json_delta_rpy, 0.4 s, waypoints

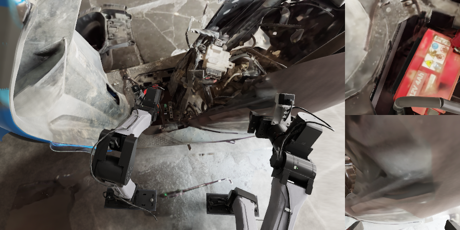R 274 -257 312, 83 -1 -56, -3 -100 -1, 92. L 401 193 58, 52 27 -81, 52 -85 6, 8. Camera -15 42 930, 40 2 -92, 5 -100 1

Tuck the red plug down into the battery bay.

{"right": {"position": {"x": 0.0, "y": 0.1, "z": 0.3}, "rotation": {"roll": 0.0, "pitch": -0.1, "yaw": 0.0}}, "left": {"position": {"x": -28.3, "y": -6.9, "z": -39.1}, "rotation": {"roll": -1.8, "pitch": 3.6, "yaw": -1.7}, "grip": 0.00}}
